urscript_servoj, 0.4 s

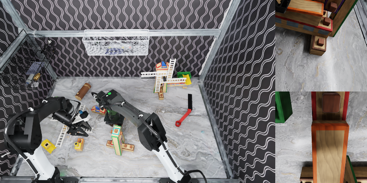R joints 48 133 126 -85 -3 58, 290 26 102, -8 1 -100, -18 -98 1, 45. L joints 7 107 70 -80 50 101, 247 180 113, -29 -76 -58, -93 10 34, 45. Camera -101 -108 914, 62 1 -79, 1 -100 -1
servoj([0.8358, 2.3174, 2.1910, -1.4857, -0.0537, 1.0116]) # right
rq_move(133) # right
servoj([0.1273, 1.8727, 1.2210, -1.4049, 0.8765, 1.7694]) # left
rq_move(133) # left

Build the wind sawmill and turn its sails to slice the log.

servoj([0.8311, 2.3218, 2.2256, -1.5288, -0.0601, 1.0066]) # right
rq_move(131) # right
rq_move(132) # left
